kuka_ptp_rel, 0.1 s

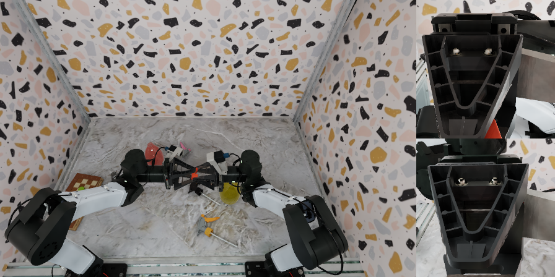R joints 21 85 36 47 -69 1, 257 -36 228, 0 100 -1, 100 0 -2, 36. L joints -31 90 42 47 59 -90, 251 -23 238, -2 -100 -1, 1 -1 100, 53. Camera -129 -60 874, 65 -2 -76, -2 -100 1

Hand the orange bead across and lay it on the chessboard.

R: GRIP(0.0)
L: PTP_REL {A1 0.01, A2 -0.04, A3 0.17, A4 -0.40, A5 -0.15, A6 0.15}
L: GRIP(49.1)
